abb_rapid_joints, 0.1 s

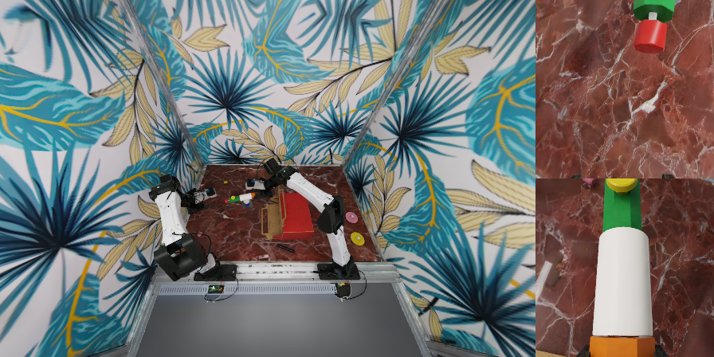R joints 42 125 123 -58 -36 -53, 326 119 213, -10 71 -69, 97 22 9, 33. L joints 31 80 80 -80 33 100, 269 353 231, 39 -39 -83, -90 -36 -25, 45. Camera -105 62 890, 63 -2 -78, -1 -100 2
T_ROB_R: MoveAbsJ [41.8,124.6,123.0,-57.7,-35.8,-52.9], vmax, fine, tool0;
T_ROB_R: g_MoveTo 32.8;
T_ROB_L: MoveAbsJ [30.9,80.0,79.5,-79.9,33.5,99.8], vmax, fine, tool0;
T_ROB_L: g_MoveTo 44.7;

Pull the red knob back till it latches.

T_ROB_R: MoveAbsJ [43.5,127.4,120.4,-53.8,-38.1,-54.7], vmax, fine, tool0;
T_ROB_R: g_MoveTo 0.0;
T_ROB_L: MoveAbsJ [31.7,78.7,72.4,-81.7,30.4,100.5], vmax, fine, tool0;
T_ROB_L: g_MoveTo 43.6;
